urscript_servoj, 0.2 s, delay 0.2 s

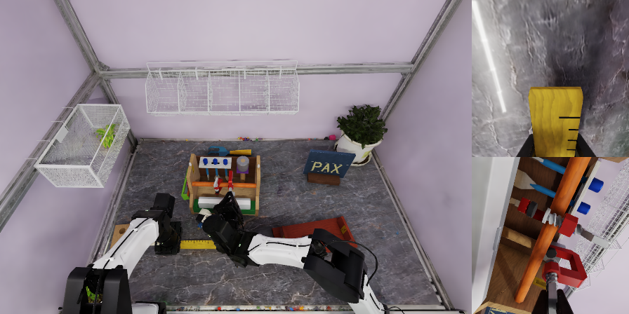R joints 64 124 79 22 64 -91, 362 93 148, 99 -4 -15, 16 37 92, 5. L joints -2 80 45 -49 4 -92, 235 282 38, 9 -7 -99, 100 -1 9, 27. Camera -60 60 872, 64 1 -77, 0 -100 -2
servoj([1.1223, 2.1597, 1.3741, 0.3789, 1.1132, -1.5924]) # right
rq_move(239) # right
servoj([-0.0412, 1.4041, 0.7820, -0.8530, 0.0618, -1.6126]) # left
rq_move(177) # left

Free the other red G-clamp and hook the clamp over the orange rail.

servoj([1.1223, 2.1754, 1.4034, 0.3800, 1.1200, -1.5770]) # right
rq_move(255) # right
servoj([-0.0281, 1.4501, 0.7420, -0.8472, 0.0477, -1.6031]) # left
rq_move(216) # left
